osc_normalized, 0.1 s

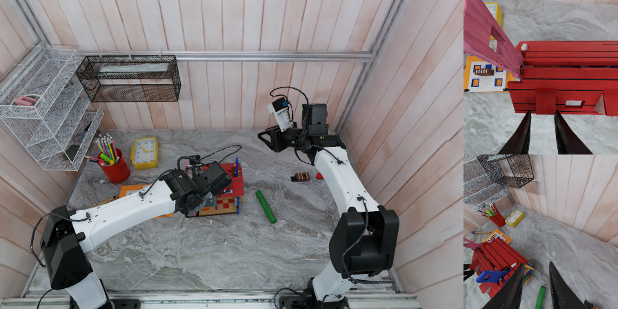R 446 -178 286, 61 65 -47, 63 -75 -21, 35. L 291 35 178, 56 7 -82, 10 -99 -1, 35. Camera -124 -62 877, 64 -1 -77, -1 -100 0

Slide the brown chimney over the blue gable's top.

[0.014, -0.052, -0.069, -0.091, 0.011, 0.072, 0.05, 0.000, -0.005, 0.012, -0.007, -0.005, -0.001, 0.27]
